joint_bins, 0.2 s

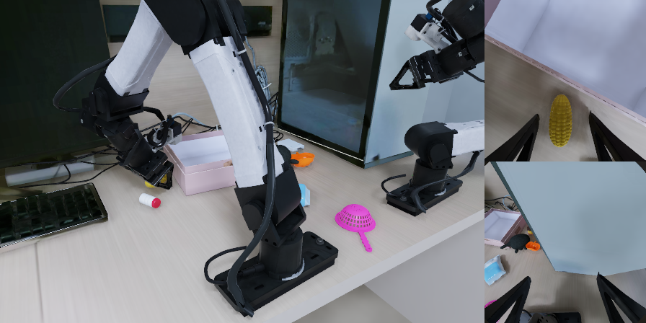R joints 54 10 52 -92 43 36, 111 -253 230, 83 -2 -55, 0 -100 3, 92. L joints 18 115 70 -37 32 91, 387 247 21, 28 -46 -84, -94 -31 -14, 67. Camera -304 495 377, 75 -53 -41, -58 -82 0

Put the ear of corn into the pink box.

128 128 128 128 128 128 255 128 128 128 128 128 128 185
